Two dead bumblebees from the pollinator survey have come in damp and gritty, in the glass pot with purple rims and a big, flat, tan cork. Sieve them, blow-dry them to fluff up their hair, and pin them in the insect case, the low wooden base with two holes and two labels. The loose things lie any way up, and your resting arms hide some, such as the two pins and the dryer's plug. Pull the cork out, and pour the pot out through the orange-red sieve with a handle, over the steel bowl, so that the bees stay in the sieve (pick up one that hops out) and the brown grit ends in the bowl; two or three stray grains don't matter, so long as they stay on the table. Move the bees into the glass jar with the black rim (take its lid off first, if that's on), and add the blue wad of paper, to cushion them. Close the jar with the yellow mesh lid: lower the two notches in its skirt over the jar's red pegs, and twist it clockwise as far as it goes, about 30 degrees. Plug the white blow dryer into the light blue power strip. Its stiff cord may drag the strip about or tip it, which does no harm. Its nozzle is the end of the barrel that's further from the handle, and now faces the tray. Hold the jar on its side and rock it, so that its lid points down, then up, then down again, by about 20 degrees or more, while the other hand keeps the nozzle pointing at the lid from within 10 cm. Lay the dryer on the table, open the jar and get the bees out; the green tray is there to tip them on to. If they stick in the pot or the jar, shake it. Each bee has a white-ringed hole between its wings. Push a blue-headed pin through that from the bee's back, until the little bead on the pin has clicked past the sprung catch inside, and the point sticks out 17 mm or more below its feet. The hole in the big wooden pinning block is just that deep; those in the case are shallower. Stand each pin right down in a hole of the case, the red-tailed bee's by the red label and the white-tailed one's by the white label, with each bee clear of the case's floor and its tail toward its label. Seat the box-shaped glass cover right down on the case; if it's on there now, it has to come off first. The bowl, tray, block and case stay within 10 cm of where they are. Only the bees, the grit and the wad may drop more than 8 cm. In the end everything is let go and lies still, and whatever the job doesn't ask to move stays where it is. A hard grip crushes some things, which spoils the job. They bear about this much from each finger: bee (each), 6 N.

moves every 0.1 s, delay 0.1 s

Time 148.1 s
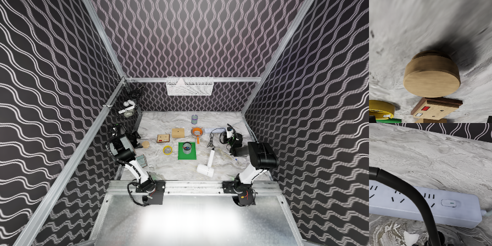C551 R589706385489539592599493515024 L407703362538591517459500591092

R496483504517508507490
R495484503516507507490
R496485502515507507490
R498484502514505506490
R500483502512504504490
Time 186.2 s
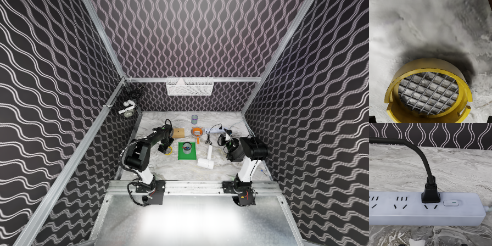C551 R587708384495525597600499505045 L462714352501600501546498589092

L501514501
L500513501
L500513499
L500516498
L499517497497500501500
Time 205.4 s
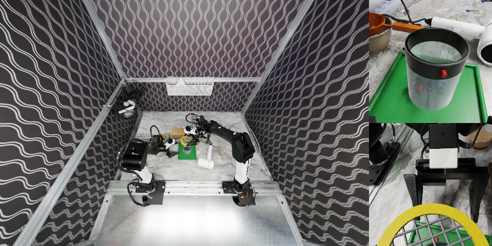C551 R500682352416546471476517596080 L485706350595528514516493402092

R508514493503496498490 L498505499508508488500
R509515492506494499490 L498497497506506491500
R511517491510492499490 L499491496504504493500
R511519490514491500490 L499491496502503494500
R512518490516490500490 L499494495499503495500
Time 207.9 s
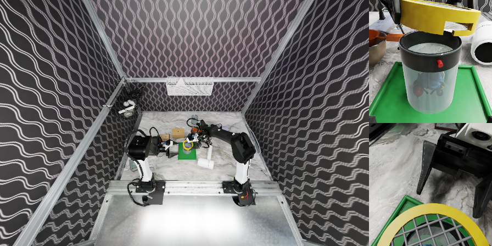C551 R504693349420553472459485590080 L485708350599515508508500400092

hold
R500503500
R501505501500498501490
R501508501
R501510502500496501490
R500512503499496501490
R499514504499496500490
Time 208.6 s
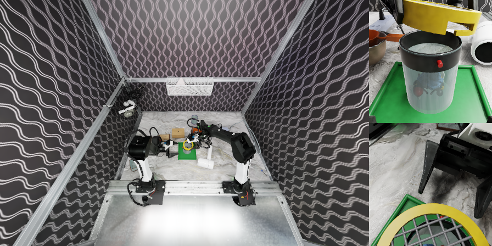C551 R504693349420553471457484589080 L485708350599515508508500400092

R496513506
R494510506
R493508506 L514498505
R494508506 L528497510
R494509506 L536495513501501499500
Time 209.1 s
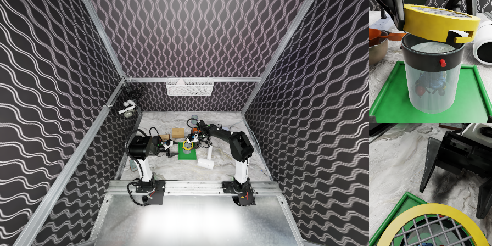C551 R504695350421553470455483588080 L486709350598515509509499400092

R495510505497499500490 L536496511
R496511504497499499490 L529496510504498499500
R496511503496499499490 L524496509505497499500
R497510502496499499490 L520495507505497499500
R497509502497499499490 L514495506504498499500
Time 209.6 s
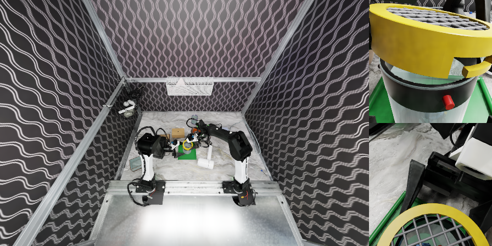C551 R503696351421553469455485588080 L499711351599516506507498400092

R497509502497499499490 L512496505503498499500
R497509502497500499490 L511496505503499499500
R496510502497500499490 L512498504
R497510501497500498490 L514498503
R498506502 L514497504503500499500
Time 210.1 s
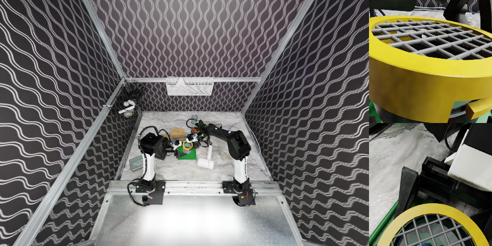C551 R503697351422553468455487588080 L502712351598516508508498400092

R499504502498500498490 L513496504503499499500
R500504502 L510495505503499498500
R500504501 L507495505503499498500
R500504501 L505495505503500499500
R499504500 L505494505504500499500
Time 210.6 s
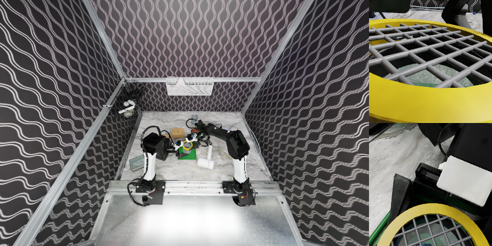C551 R503698351422553466455489588080 L504713350598516508509497400092

R500504501 L505494504504500499500
R500503501 L505494504504500499500
L504494503503500499500
L503496502
L501497501
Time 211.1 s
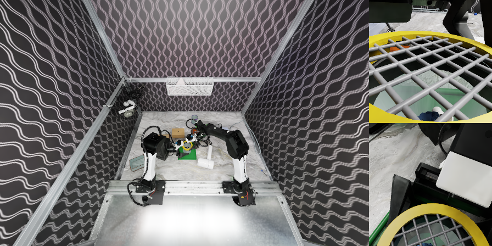C551 R503699351423553466455491589080 L505712351599515509509500400092

L501498501
hold
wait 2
R501502499499500499490 L500499500500500500491
R502504498497500498490 L500499500500500500491
R502506498496500496490 L500499500500500500482
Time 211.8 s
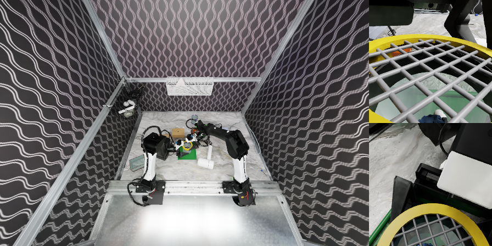C551 R503699351423553466455491589080 L505711352599515509509500400086

R502507498495500495490 L500499500500501500482
R501506499494500495490 L500499500500501500482
R501508500494500494490 L500499499500501500482
R501508500495501495490 L500499498500501500491
R501508499497501497490 L500500498500501500491
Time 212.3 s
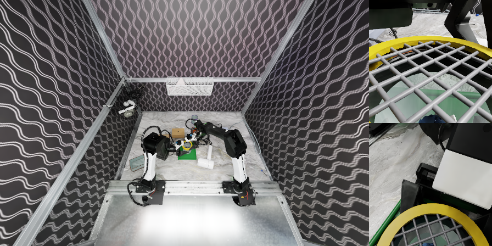C551 R502699351425554462454498589080 L505711352598515509509500400070

R501507499 L500500498500501500491
R501506500
R501506500
R501506499
R501506500
R501506500
R501505500
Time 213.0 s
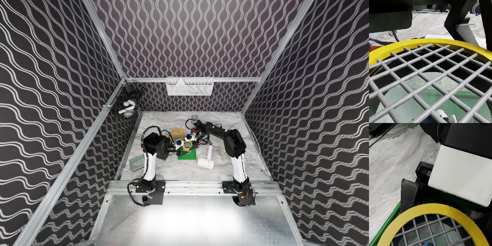C551 R502700351425554462455500589080 L505711352598515509509500400070

R501505500
R501504500
R501503500
R501502499
R501502499
R501502499
R501502499
R501502499
R501502499
R501502500
R501502500
R501502500
R498501506500505499490
R495500511500510499490
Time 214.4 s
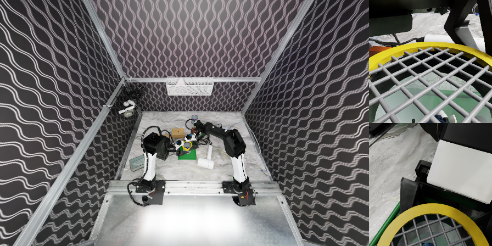C551 R502700351425554462455500589080 L505711352598515509509500400070

R494500512500512499490
R495499512501515499490
R496498512502519499490
R497498512502522499490
R497497512501524499490
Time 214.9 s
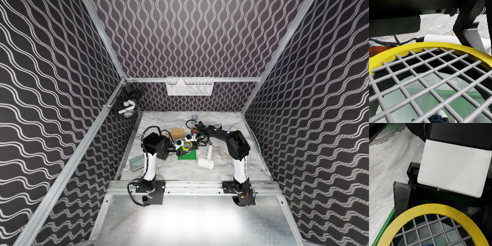C551 R502701351420553472467501595080 L505711352599515509509500400070

R498497512501525499490
R498497511500526498490
R499497509500526498490
R500498507500526498490
R501499504499524499490
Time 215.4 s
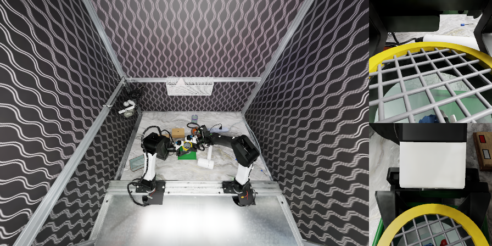C551 R502701352416554494494501600080 L505711352599515508508500400070

R501500502499522499490
R502501500499519499490
R502501500498513499490
R502501503498510498490 L500499505
R502501506498508498490 L500499508500496501490
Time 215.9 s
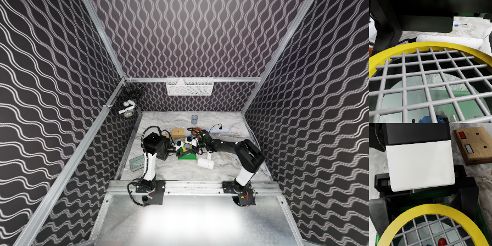C551 R502701350415552510511500599080 L505711350599514505505500400070

R502501506498508497490 L500500508500496501490
R502502506498508497490 L500499508501496501490
R502501506498508497490 L500499507501496500490
R502501506498508497490 L500499507501496500490
R502501506498507497490 L500499507501496500490
R502501506499507497490 L500499507501497500490
R502501506499507497490 L500499507501497500490
R502502506499507497490 L500499507501497500490
R502501506499507497490 L500499507501497500490
R502501506499507497490 L500499507501497500490
R502502506499507497490 L500499507501497500490
R502502506499507497490 L500499507501497500490
R502502506499507497515 L500499507501497500490
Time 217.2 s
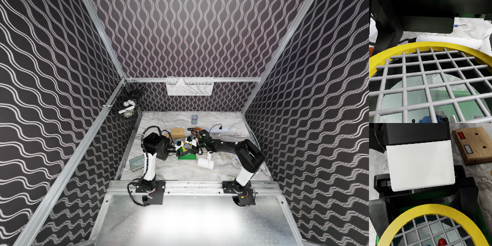C551 R502700350415552510512500599080 L505711350599514505505499400070

R502502506499507497515 L500499507501497500490
R502500504499505498511 L499500505
R497493500 L499501497503503500490
R495489498500498503500 L499501493503505500490
R494489498501497503500 L500501492503505500490
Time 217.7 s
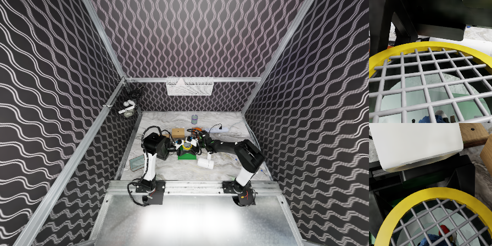C551 R504704352420558517522501598093 L506711353598515512512497401070

R495489498501497503500 L500501492503505500490
R495488499501497504500 L500500493502505500490
R496489500502497503500 L499501494501504500490
R496490501502498503500 L499500496
R498492501502499502500
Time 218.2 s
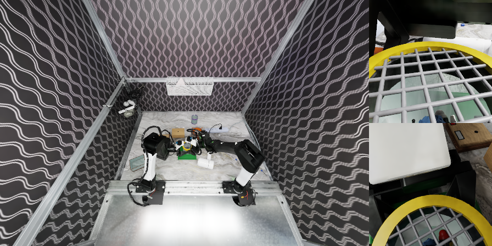C551 R503703351419557515520502598093 L506711351599515508508501400070

R499494501
R500495501
R500496501
R500497501
hold
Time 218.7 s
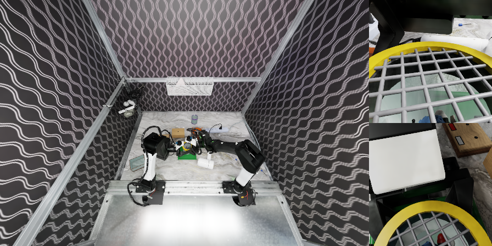C551 R503702351418556515519502598093 L506711351599515507507501400070

hold
R514497496
R528494492
R537494486
R543498480497501495500
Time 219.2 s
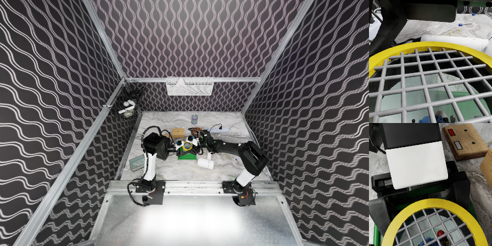C551 R506698351417553517519499598093 L506711351599515507507500400070

R541503473494501490500
R541505467492502487500
R531511474492501488500
R534518473491503486500
R537523471490504484500
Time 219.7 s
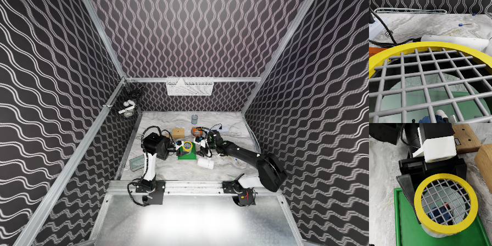C551 R518689343419556518519496598093 L506711351599515507507500400070

R542521467490505482500
R544520465492505482496
R544524465491506482500
R543531466490506482500
R535530474490505484500
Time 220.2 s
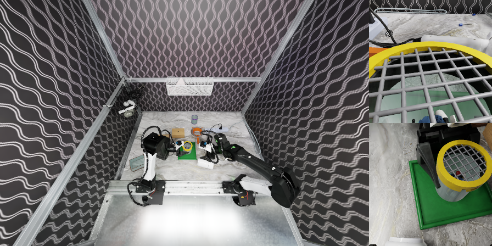C551 R529689332428566519522496597090 L506711351599515507507500400070

R530530478491504485500
R526529481492504486500
R525529481493504487500
R522526483493503488500
R519523486494503489500
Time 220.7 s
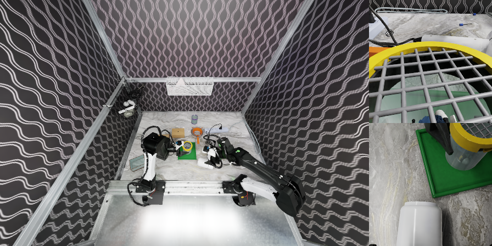C551 R537693326436574518525498597090 L506711351599515508508500400070

R517522487494503490500
R516522487494502491500
R515521487494502491500
R515521487494502491500
R514520488495502492500
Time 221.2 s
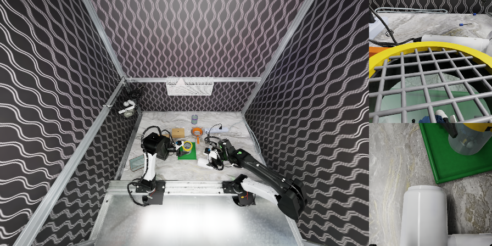C551 R541695323440578518527498596090 L506711351599515508508500400070

R512518489495502493500
R509517491495501494500
R508516493495501494500
R508516493495501494500
R508516493495501494500
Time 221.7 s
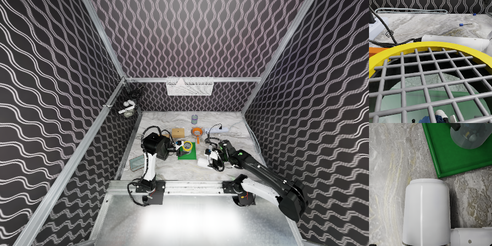C551 R542696322441579518527498596090 L506711351599515508508501400070

R506514494495501495500
R504510496496501496500
R502505498
hold
hold
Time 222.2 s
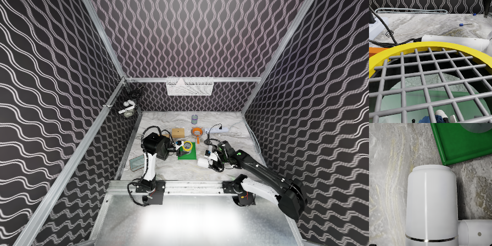C551 R544700320446583515528500596090 L506711351599515508508501400070

hold
hold
R494503504
R487507508500500501500
R484512509
R483513510501500503500
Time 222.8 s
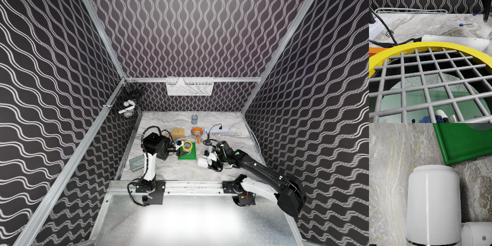C551 R542702320447584513527503596090 L506711351599515508508501400070

R484513510502501504500
R483512510503501504500
R484511509503501504500
R485509509504501504500
R487506509504501504500
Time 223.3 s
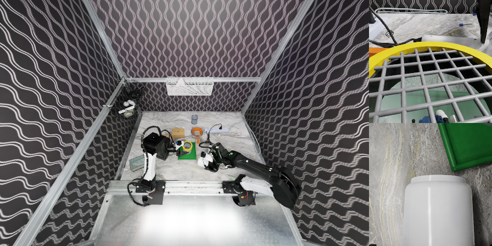C551 R538710321447584511527505596090 L506711351599515508508501400070

R490502508504501504500
R491500508503501503500
R492502507503500503500
R492504505502500502500
R492505504502500502500
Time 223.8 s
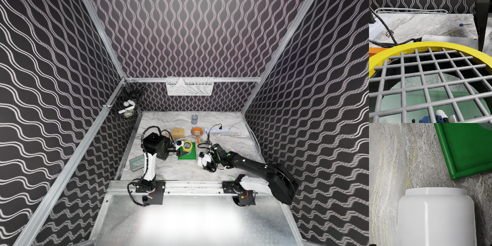C551 R536713322445583512528504596090 L506711351599515508508501400070

R493505503
R495504504
R497502503
R498501503
R499500502
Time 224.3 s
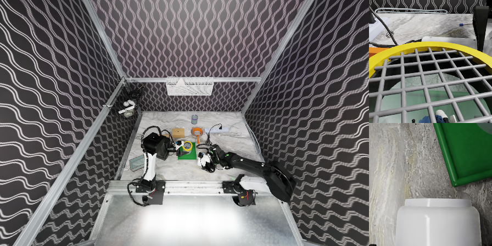C551 R534714322444582513527503596090 L506711351599515508508501400070

R499500502
hold
hold
hold
hold
hold
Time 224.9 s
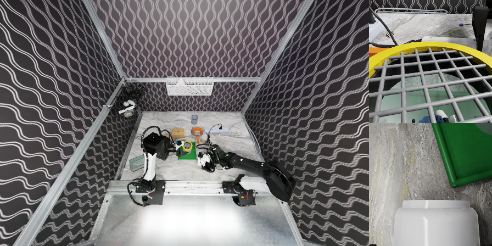C551 R534714323444582514528503596090 L506711351599515508508501400070

R500500500501500500460
R500500500501500500460
R500500500500500500460
R500500499500500500460
R500500499500500500460
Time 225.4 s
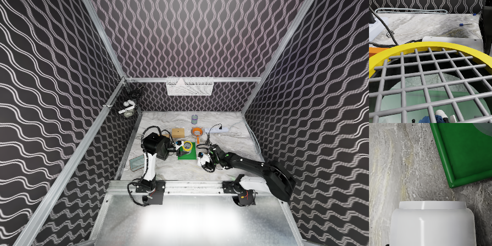C551 R534714323444582514528502596064 L506711351599515508508501400070

R500500499500500500460
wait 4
R504492495 L500490500
R508484491 L499480500
R505464494 L496469495503497502490
R497445502 L493467490505495505490
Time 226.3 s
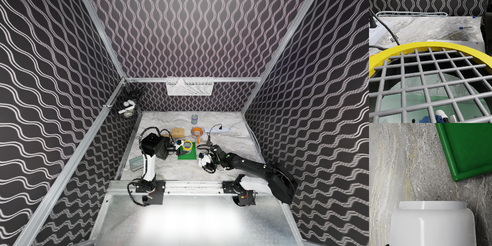C551 R536713321446583514528503596064 L506706351599514508508503400070

R492436508502500502490 L492479488506493508490
R490433510504500503490 L494493492506492510490
R495439505504500502490 L495506495505492512490
R498454502 L496513497502493511490
R499468503 L495509496507492513490
